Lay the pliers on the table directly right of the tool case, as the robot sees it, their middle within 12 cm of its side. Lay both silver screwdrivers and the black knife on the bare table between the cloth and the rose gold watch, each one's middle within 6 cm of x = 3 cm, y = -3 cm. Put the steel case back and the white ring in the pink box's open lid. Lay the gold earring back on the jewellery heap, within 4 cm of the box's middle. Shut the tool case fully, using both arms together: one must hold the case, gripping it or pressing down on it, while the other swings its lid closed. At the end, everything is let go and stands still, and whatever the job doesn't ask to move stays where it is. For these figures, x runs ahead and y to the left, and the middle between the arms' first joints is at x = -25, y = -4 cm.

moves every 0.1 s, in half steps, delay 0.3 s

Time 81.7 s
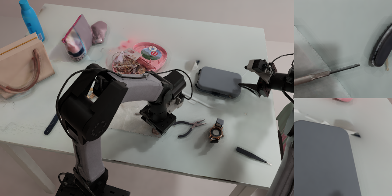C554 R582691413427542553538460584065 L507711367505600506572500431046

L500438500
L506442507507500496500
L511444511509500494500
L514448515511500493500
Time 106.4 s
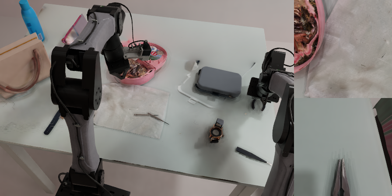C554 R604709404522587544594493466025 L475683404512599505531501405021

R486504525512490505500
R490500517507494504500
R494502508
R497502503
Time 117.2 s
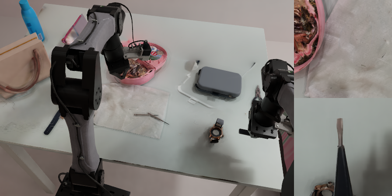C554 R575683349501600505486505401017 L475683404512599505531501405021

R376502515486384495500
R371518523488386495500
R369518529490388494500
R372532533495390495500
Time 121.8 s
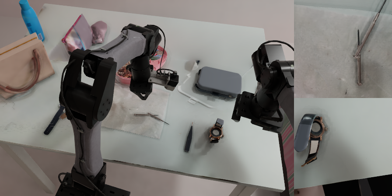C554 R572663344506598520594501467074 L497692387506600496486497401021

R524474504519484495500 L515508488510528508500
R500478508516484498500 L494506500508514506500
R491478511514488498500 L486504502506506507500
R492478508514492498500 L486504502505504505500
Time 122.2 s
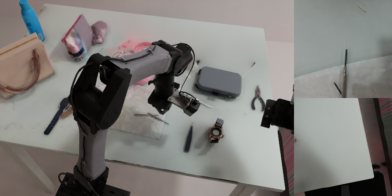C554 R589658339512595528594498467091 L511696377502600498454499411021

R492478508515496500500 L485504500504504505500
R492478508515496500500 L485504500504504505500
R494480508513498501500 L489500499503502503500
R495486505508498500500 L494498500
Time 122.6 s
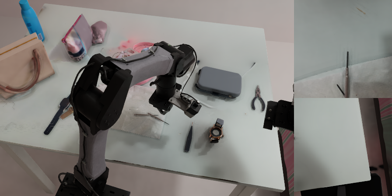C554 R589658340512595529596497471091 L511696377501600499451500413021

R497492505 L496494501
R499496504 L499492502
R499496502 L501492502
R499496502 L501496502
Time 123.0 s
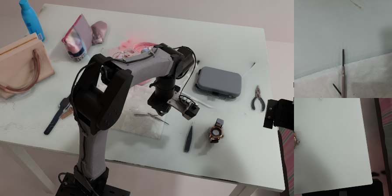C554 R589656340511593534596499472092 L510697377499600500450499413021

hold
hold
hold
hold
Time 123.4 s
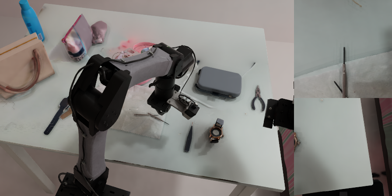C554 R588656341511593534596499472092 L510696377499600501450500413021

hold
hold
hold
hold
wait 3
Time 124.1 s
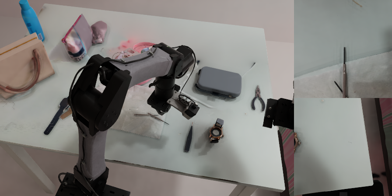C554 R588656341511593535596499473092 L510696377499600501450501413021

L505494496500490500500
L510490491500478500500
L519480485500456500500
L527472478500438500500
L536468472499420498500
L541466466499410498500
L539474462498402499500
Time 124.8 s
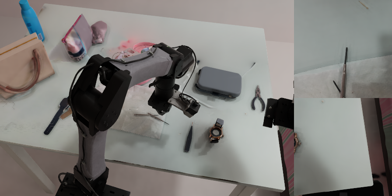C554 R588656341511593535596499473092 L510696377499600501461501408021

L538482463498396499500
L538496463498394499500
L540504464498392499500
L539516467498398499500
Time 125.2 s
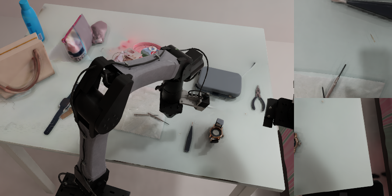C554 R588656341511593535596499473092 L516694373500600502500502400021

L538530471498404499500
L532536479498420501500
L525538485498436501500
L518534491499458502500
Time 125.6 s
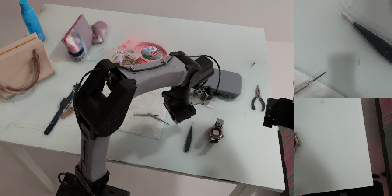C554 R588656341511593535596499473092 L521695367501600502546501411021

L512530492499476502500
L509526495497486503500
L507524494497492505500
L507522494497496505500
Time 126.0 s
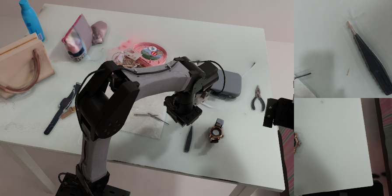C554 R588656341511593535596499473092 L524697365502600503569501428021

L507522494
L505518496
L504510499
hold
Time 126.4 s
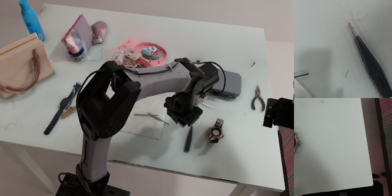C554 R588656341511593535596499473092 L524698364501600502572501431021

hold
hold
hold
L500512500500500500495
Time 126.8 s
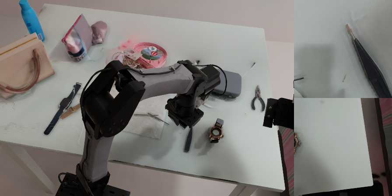C554 R588656341511593535596499473092 L525700364500600501572501431021

L499526498500500500495
L499540496500500500494
L497548497
L500540500
L503532503
L505522503
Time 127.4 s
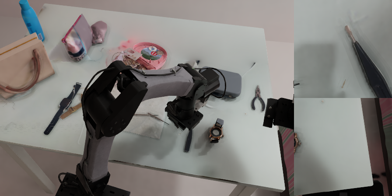C554 R588656341511593535596499473092 L525704363500600501572501431015

L502520501
L502520499
L500522500
L500516500500500500495
